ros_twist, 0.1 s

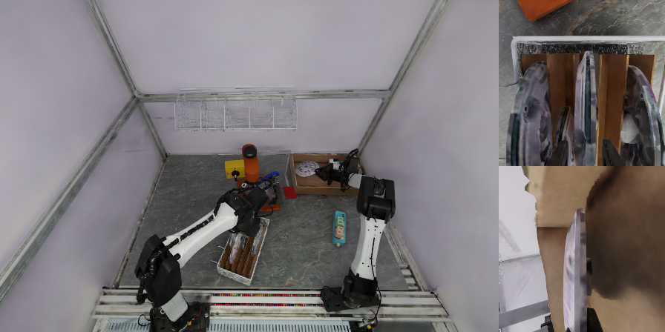R 560 -345 49, 63 69 -37, -25 -27 -93, 6. L 243 48 133, 18 -7 -98, -43 -90 -1, 26. Camera -93 58 882, 66 -5 -75, -10 -99 -2

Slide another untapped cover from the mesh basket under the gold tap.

right_twist: {linear: {x: 0.000, y: 0.000, z: 0.000}, angular: {x: 0.00, y: 0.00, z: 0.00}}
right_gripper: {position: 0.000}
left_twist: {linear: {x: -0.003, y: 0.000, z: -0.003}, angular: {x: 0.00, y: 0.00, z: 0.00}}
left_gripper: {position: 0.026}
